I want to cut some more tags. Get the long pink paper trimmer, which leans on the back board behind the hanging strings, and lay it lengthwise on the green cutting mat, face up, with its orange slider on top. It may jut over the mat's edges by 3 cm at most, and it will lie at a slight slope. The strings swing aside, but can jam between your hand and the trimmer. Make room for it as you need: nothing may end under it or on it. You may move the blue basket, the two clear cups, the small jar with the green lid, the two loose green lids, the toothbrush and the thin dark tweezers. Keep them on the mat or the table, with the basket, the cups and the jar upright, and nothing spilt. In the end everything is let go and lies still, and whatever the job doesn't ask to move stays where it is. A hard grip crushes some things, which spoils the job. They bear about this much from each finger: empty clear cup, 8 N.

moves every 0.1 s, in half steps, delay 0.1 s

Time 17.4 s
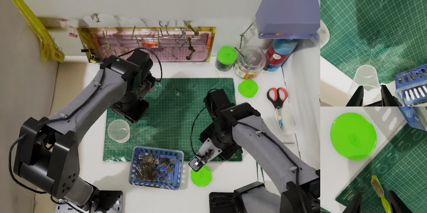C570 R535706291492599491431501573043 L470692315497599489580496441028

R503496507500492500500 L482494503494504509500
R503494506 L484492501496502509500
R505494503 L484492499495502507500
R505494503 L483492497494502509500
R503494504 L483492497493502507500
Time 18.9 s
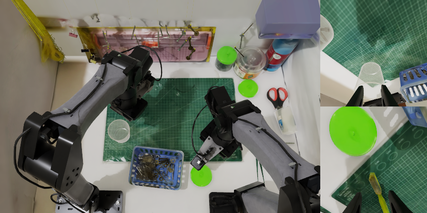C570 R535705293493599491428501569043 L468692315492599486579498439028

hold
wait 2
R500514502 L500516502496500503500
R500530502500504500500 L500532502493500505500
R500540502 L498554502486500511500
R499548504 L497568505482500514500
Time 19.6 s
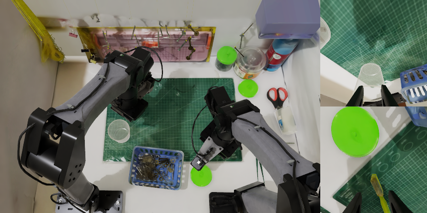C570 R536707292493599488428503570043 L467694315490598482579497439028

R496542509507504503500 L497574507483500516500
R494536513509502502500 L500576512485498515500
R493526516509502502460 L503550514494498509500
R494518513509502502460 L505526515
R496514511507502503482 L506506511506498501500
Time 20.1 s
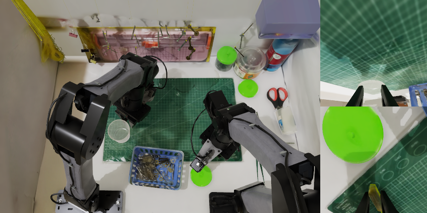C570 R536712292494599487428504570015 L466707315480592467579496439028

R496514509507502503491 L506500511508498499500
R496514509507504503491 L506502509506498499500
R496514509507504503491 L505502507506498499500
R496510509507502503491 L500502500
R496504509507502503491 L492502491
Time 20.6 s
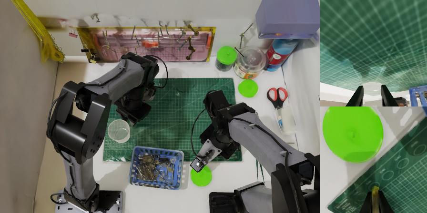C570 R536712292494599487428504570010 L466708316480593468579496439028

R496496509507502503491 L483500477500498502500
R496488509507504503491 L474500462
R496480511507504503491 L468494451500492502500
R496472509507502503491 L466490447502488500500
R495466507507502503491 L465488444504484499500
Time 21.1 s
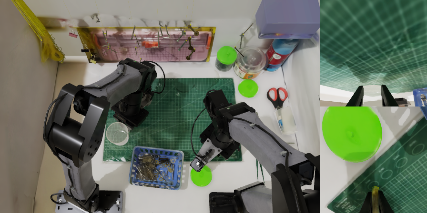C570 R536711292494599488428504570010 L463709311479592467580497440028

R498466502 L464492442504480497500
R500476498 L478494457502486498500
R499484496 L482496461501486496500
R500490498 L485498462501486496500
R498490500 L481496453501486496500
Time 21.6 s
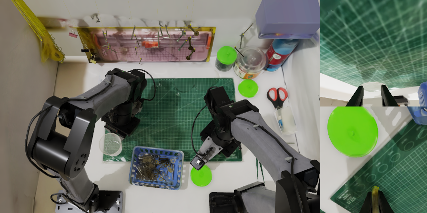C570 R536707293493599489428503570010 L457708303480592467585499447028

R496492503 L487494466501488496500
R496492503 L492496471501490496500
R496492503 L494498471499490496500
R498494502 L492498467499490494500
L492496467499490494500
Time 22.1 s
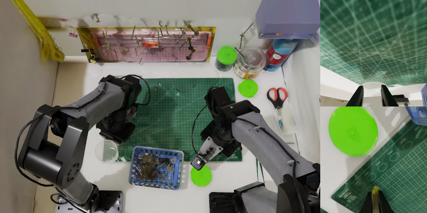C570 R536706293493599490428502570010 L455708298481592467587501451028

L494496469499490494500
L496498468499490494500
L496498470499490494500
L499498476499492494500
L501498482499494494500
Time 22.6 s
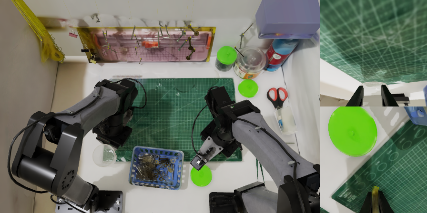C570 R536706293493599491429501570010 L453708295482592466589501455028

L503500483499496492500
L503500481499496492500
L503498481499496492500
L503498483497496494500
L504498487497498494500
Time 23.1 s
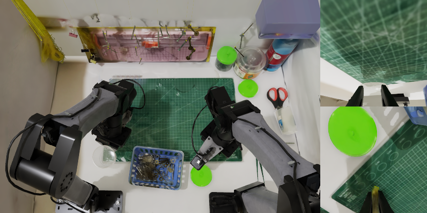C570 R536706293493599491429501570010 L453708294483593466590500456028

L502500491
L500500492
L499498496
hold
hold
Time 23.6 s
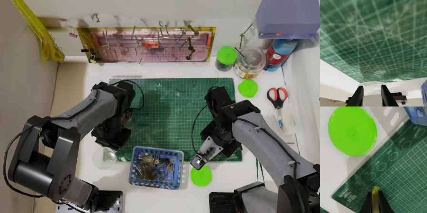C570 R536706293493599491429501570010 L453708293486593465590498457028

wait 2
R498500498500506500491 L504482509508498499500
R496500499500512500491 L508466521515498495500
R493498497500522500491 L515444536525496491500
R491498496500528500491 L520428549532494488500
R493500495500522500491 L516440542525492491500
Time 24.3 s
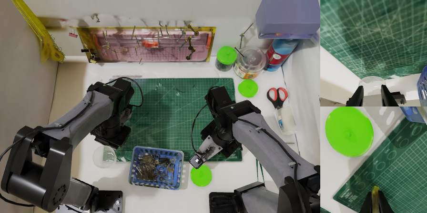C570 R535706293492599492434501575010 L454703296489596474590498457028

R491500494498524500491 L510450543527490493510
R488502492498526500491 L508460543529486492510
R486502490498530500491 L506464554537484491513
R486500490498532500491 L507466568547482491508
R486502490498534500491 L507474578553480490512
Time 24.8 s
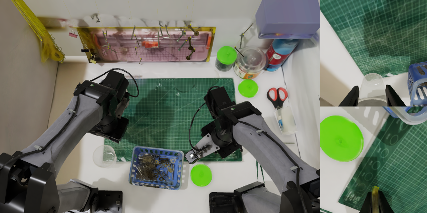C570 R534705293491599494448501585010 L456695302497600491592500462043

R486502488498534502491 L505482582553480492509
R486502488498536502491 L502486583553478492513
R486504488496536503491 L500484587556478493509
R487508486496536501491 L501480591560478493513
R487508486496534501491 L499476594562478492509
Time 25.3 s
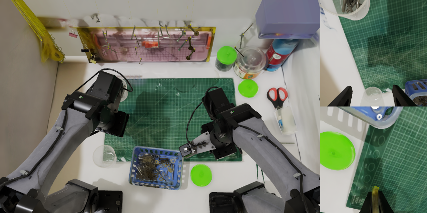C570 R532703293490599497468500595010 L456693310503599516596501472063

R485510487496534501491 L500472598564478492513
R487514486496536501491 L501468602563476490509
R487526486496536501491 L501466604565476490513
R490534488498532500491 L501464604563476490509
R489532494500524502491 L501462589555480492500
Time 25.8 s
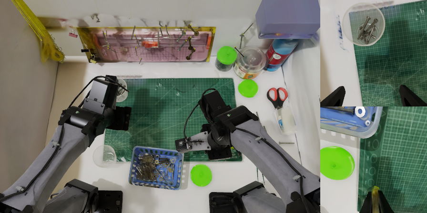C570 R531704291490599496489503599010 L456694319505591542598503482084

R489532504505514503491 L502464585548484493506
R488530510507508505491 L503466579541486492506
R487532509507502503491 L502472573535488493500
R488532510507500503491 L500478565532488496500
R488532510505500503491 L501484561528488497500
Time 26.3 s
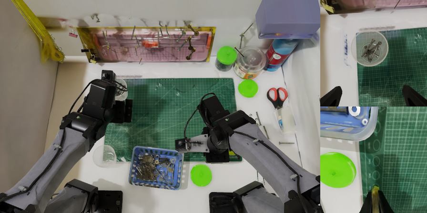C570 R530707289490599496498504600010 L457693327505583556599502487091

R489534508 L501488557526490497500
R491534506 L501488557526490497500
R491532506 L500486555524490497500
R491526506 L499484549522490498500
R491522506 L500482543520490498500
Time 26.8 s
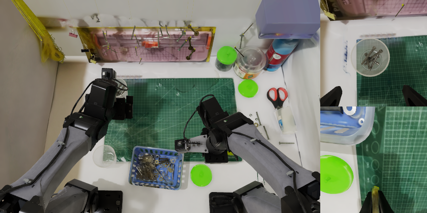C570 R530710290490599497499503600010 L457695331505579560599502489091

R491520506 L499482539518492499500
R493520503 L498484535516492499500
R493520503 L498484533516492499500
R493516503 L498484533516492499500
R493508505 L500484531514494499500
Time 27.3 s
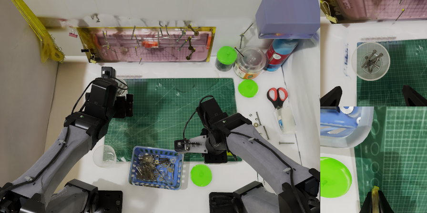C570 R530712290490599497499503600010 L457694332504578562600502491091

R494506503 L501486524512496498500
R494506503 L501486518510498498500
R496506503 L502488512508498499500
R496506503 L501492508
R496506503 L502498502
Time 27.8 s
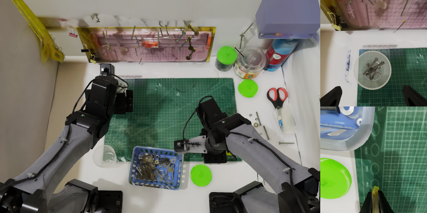C570 R530712290490599497498503600010 L457693336503574567600502493091

R496506503
R496506503
R496506501
R498506502
R498506502
R498506502
R498506502502498502514 L499510506
R498506502 L501518514
R498506500502498502516 L503528528
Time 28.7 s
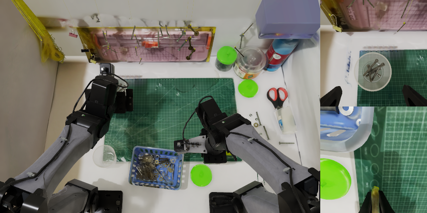C570 R529712290489599498498502600017 L457693336502574567600502494091

R498496500500498500505 L503532538
R500472500500498500507 L502530544
R500448500500500500505 L505524548506502497500
R498420511508500499506 L508512543507504497500
R497400515514500497500 L510502541509506496500
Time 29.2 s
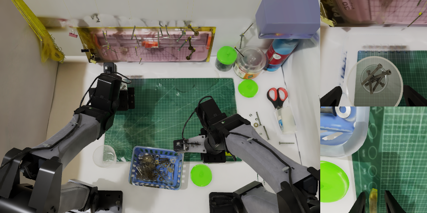C570 R528711291488599499498500600032 L456703341500577564600503496091

R505420503509502496500 L512490532509506496500
R513434504513504491506 L512488530507506497500
R518446507516506489506 L513488526507508497500
R517446515520506488500 L511490524506508497500
R517456513517506491500 L510486522506508497472
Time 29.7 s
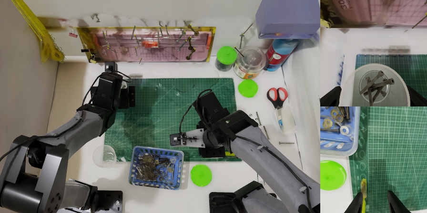C570 R525700295486598510497490599040 L456705344500576565600504496091

R520468506508506490500 L510484520505506495472
R518476501504506491500 L512484518505506495486
R518476501504506491500 L512484518504506497495
R516476501505504493500 L512484518504506497495
R516476501503504493500 L509484517504506497495
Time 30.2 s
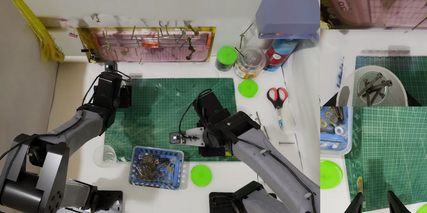C570 R526698297487598514498486599040 L456705345500575566600503496069

R514480499503504495500 L506476511504504497505
R512488498 L505470505
R509496496 L502474502
R504498499 L501472496
R500500502 L499472492
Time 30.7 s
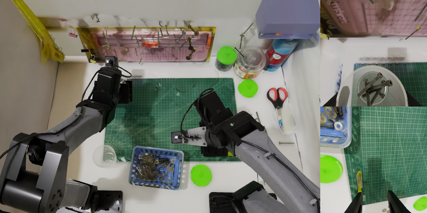C570 R527695296490598516499484599040 L457702348503574567600502494069

L498468490
L499466492
L498466490
L498468488
L498474488
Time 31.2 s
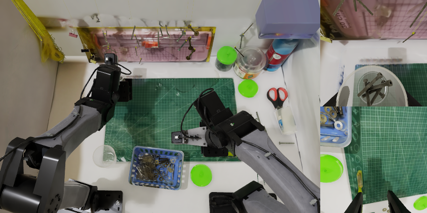C570 R528695296490598515499484599040 L457699348503574567600502494069

L498478490
L498484490
L498484490
L499484492
L499484492
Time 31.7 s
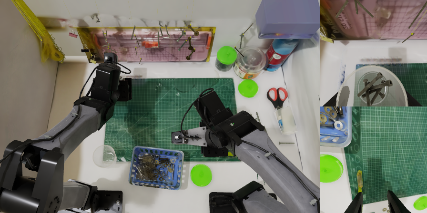C570 R528695296490598515499484599040 L457698347503574567600502494069

L499484494
L499490496
L499498496
hold
hold
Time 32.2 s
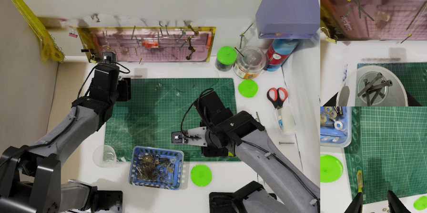C570 R528695296490598515499484599040 L457696347503574567600502494069

hold
hold
R484496511508500499500 L487500484500498500507
R468492526518500499500 L473500466500496500500
R450486546532502498507 L455504445500492500500
R439482563542506498507 L439520424496488501500
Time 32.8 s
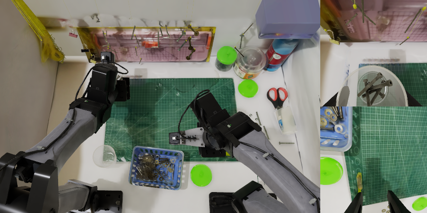C570 R525695297491598518498482598041 L456693345503572569600501495069

R447478565540508498500 L446532429490490502500
R444474572545510500505 L447534427490490502500
R442470578549512499505 L447532427490492502500
R444472572545510500500 L452532430490492502500
R441468574547510501505 L450532428488492502500
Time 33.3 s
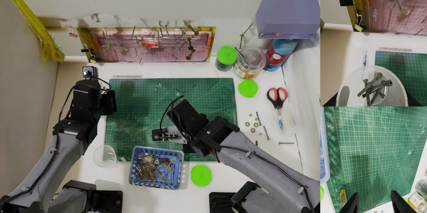C570 R514694305493593537496462593050 L445692334497571571600501503069

R440464579551512502505 L449534424488492502500
R442466572547510503500 L454538427486494503500
R439464575549510503505 L455538423486494501500
R437460577552510504505 L454540421486494501500
R440460570548508505500 L461544426485496499500
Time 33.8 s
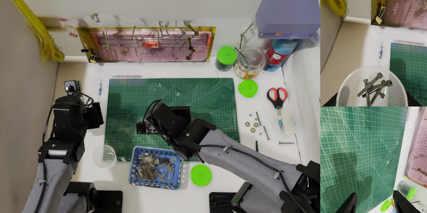C570 R504693315496582557497443582058 L434691323492569571599501510069

R438456571552508504505 L461544424485496499500
R433452576554510504505 L463544422483498497500
R437454567550508505500 L468544429483498497500
R434452570551508502505 L472546430485500497500
R432448572555506502505 L474550428485504495500
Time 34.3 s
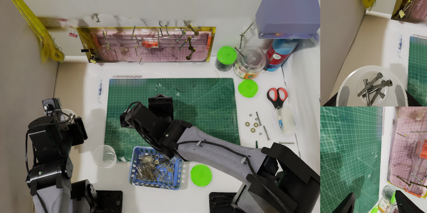C570 R493691326498567574498426567064 L423690311484568571598503520069

R439450565549506501500 L480550437484504493500
R439450563551506502506 L497556454486508492500
R435444565555506502506 L517562472488516492500
R440446558549506503500 L519558482490514492500
R440448560549506503505 L514550487492508491500
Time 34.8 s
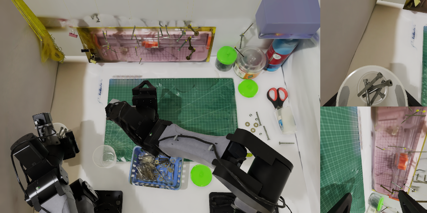C570 R482689337499548588497412548073 L417694301481571568597504523069

R439442566552508504505 L513544493495508493500
R443444564550508505500 L513542495497506493500
R454452570544508504500 L509540496497504494500
R466452580540508505500 L508534500499504494500
R472454587536508505500 L505530503
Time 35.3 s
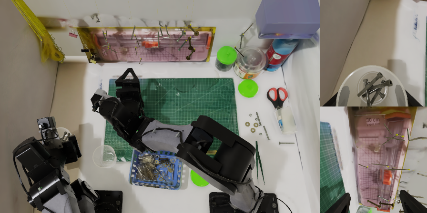C570 R470687348498528596495404527077 L418699299484573566598503521069

R487462572527508505500 L503526506
R500472563519508505500 L503524506
R502478553515504503500 L503524506
R500484551511502504500 L503526506
R500492545509502502500 L503524506
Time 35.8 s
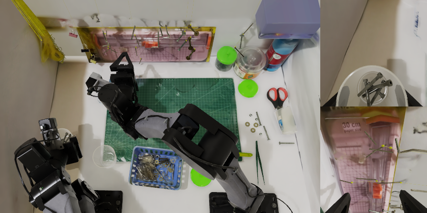C570 R468683361502517599497401517077 L418701299484573566598503520069

R497496539507500503500 L503524504
R496496531507498503500 L505522503
R495496527506498501500 L505524503
R497496527506498501500 L505524503
R495496527507498503500 L505522503
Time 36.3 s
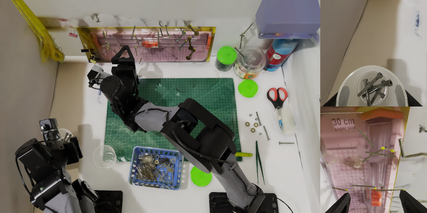C570 R468683367503516599497401516077 L418702299484573566598503520069

R497498527505498503500 L505522503
R496498523505498503500 L505520503
R497496517 L505520503
R496498513 L503516504
R496500509 L501508504
